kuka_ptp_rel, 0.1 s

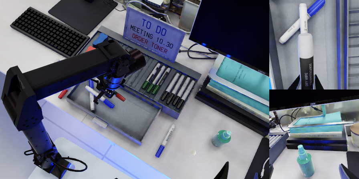R joints 12 1 1 -2 1 10, 241 -256 164, 98 19 -8, 18 -97 -17, 88. L joints -24 97 83 -77 -16 -108, 297 225 125, 2 25 -97, 99 -12 -1, 14. Camera 25 -26 867, 38 21 -90, 48 -88 0

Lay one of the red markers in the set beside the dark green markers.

L: PTP_REL {A1 0.18, A2 0.68, A3 0.76, A4 1.15, A5 0.06, A6 4.30}
L: GRIP(0.0)
